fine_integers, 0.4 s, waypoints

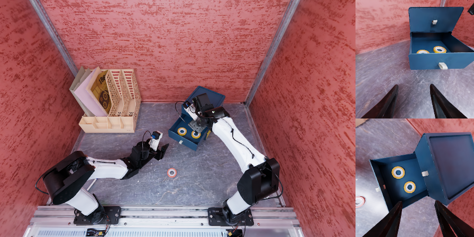R 380 -165 241, 56 8 -82, 61 -72 34, 61. L 327 22 126, 78 -51 -36, -55 -84 -1, 59. Camera -124 -67 881, 64 1 -77, 1 -100 0
37972,-16550,24063,26467,11052,8660,6087,32656,2194,12638,22525,-6804,15579,5899

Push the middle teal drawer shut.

27487,-16546,24902,29603,12679,6472,6043,30988,-5869,10867,23149,-6997,15256,5951
